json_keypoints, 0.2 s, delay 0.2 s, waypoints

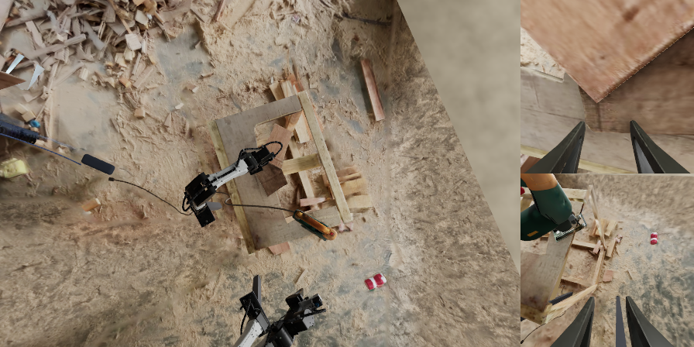R 262 -277 903, 59 11 -80, 5 -99 -10, 40. L 359 365 763, 12 13 -98, -11 -98 -15, 58. Camera 280 156 2164, 6 10 -99, 88 -48 0
{"right": {"points": [191.5, -290.3, 999.0, 260.4, -246.7, 905.9, 263.5, -306.5, 899.7]}, "left": {"points": [344.5, 349.2, 881.4, 355.0, 327.2, 757.7, 363.3, 403.4, 769.1]}}

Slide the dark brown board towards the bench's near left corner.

{"right": {"points": [190.9, -289.5, 999.6, 260.4, -246.2, 906.8, 263.0, -306.3, 900.4]}, "left": {"points": [349.5, 301.5, 863.2, 354.3, 262.3, 743.4, 358.3, 340.2, 743.4]}}
